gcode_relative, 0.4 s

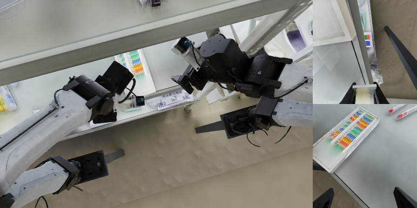R 212 -113 97, 51 45 -73, 65 -76 -1, 94. L 169 152 42, 14 13 -98, -98 17 -12, 27. Camera 23 27 685, 17 -5 -98, -28 -96 0

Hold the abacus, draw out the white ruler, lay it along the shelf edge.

T1 G91 G1 X0.3 Y0.5 Z1.8 A0.2 B-0.4 C0.1 S94.5
T2 G91 G1 X16.6 Y4.4 Z-6.5 A-0.1 B-0.3 C6.6 S0.0
